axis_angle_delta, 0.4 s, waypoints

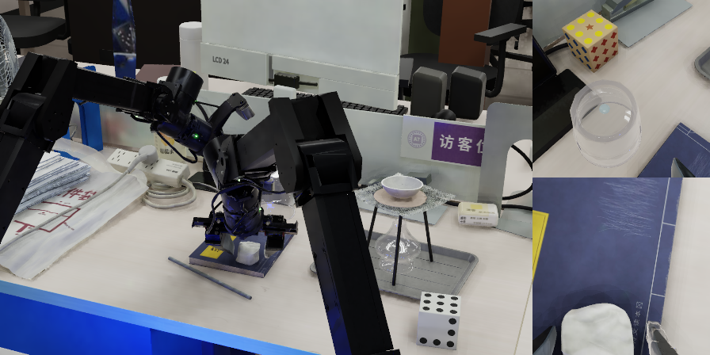R 411 28 29, 48 11 -87, 23 -97 0, 57. L 581 107 112, 54 -60 -59, -74 -67 0, 86. Camera -749 -468 699, 85 34 -39, 37 -93 0

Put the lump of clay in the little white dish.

right position: 0.0 0.0 0.0; rotation: 0.59 -0.79 0.17 0.5; gripper: 3.4
left position: 0.0 0.0 0.0; gripper: 8.8
